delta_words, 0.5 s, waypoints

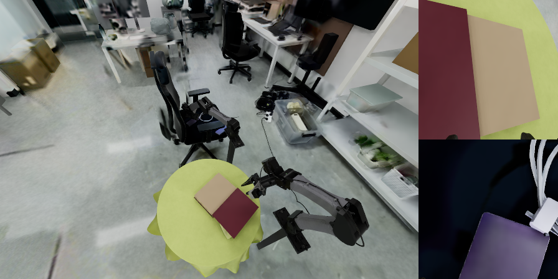R -168 1184 1295, 12 84 53, 94 8 -34, 91. L 193 829 347, -78 62 -8, -49 -55 67, 47. Camera 985, 0 77 64, 100 0 0

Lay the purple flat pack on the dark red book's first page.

R right 4 down 27 tipnear 1 tipright 1 open 1 L right 0 open 1
